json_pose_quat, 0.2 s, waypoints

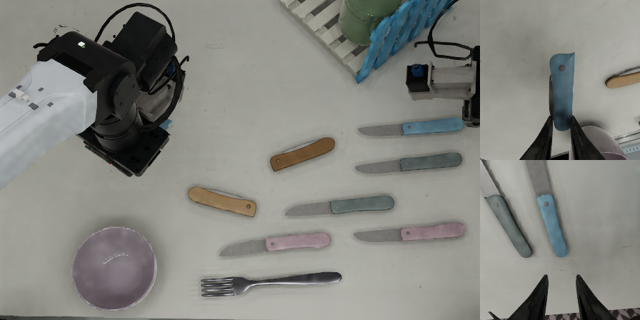R 345 -322 57, 3 -2 -100, 99 -12 3, 35. L 268 154 70, -1 2 -100, -56 -83 -1, 23. Camera -2 -3 853, 32 1 -95, 1 -100 -1
{"right": {"position": [0.345, -0.322, 0.057], "rotation": [0.018, 0.749, 0.662, 0.004], "gripper": 0.035}, "left": {"position": [0.268, 0.154, 0.070], "rotation": [0.006, -0.957, 0.290, 0.007], "gripper": 0.023}}

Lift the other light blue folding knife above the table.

{"right": {"position": [0.344, -0.322, 0.057], "gripper": 0.036}, "left": {"position": [0.277, 0.122, 0.073], "rotation": [0.002, -0.982, 0.188, 0.006], "gripper": 0.000}}
